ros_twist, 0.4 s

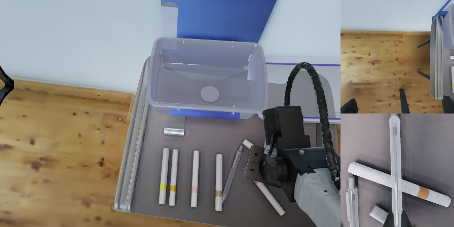R 248 -209 31, 20 -6 -98, -22 -98 1, 9. L 274 273 316, 46 -2 -89, -1 -100 2, 93. Camera 102 -16 704, 36 3 -93, 8 -100 0

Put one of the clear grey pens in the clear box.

right_twist: {linear: {x: 0.000, y: 0.001, z: 0.036}, angular: {x: 0.00, y: -0.08, z: 0.00}}
right_gripper: {position: 0.000}
left_twist: {linear: {x: 0.000, y: 0.000, z: 0.000}, angular: {x: 0.00, y: 0.00, z: 0.00}}
left_gripper: {position: 0.093}
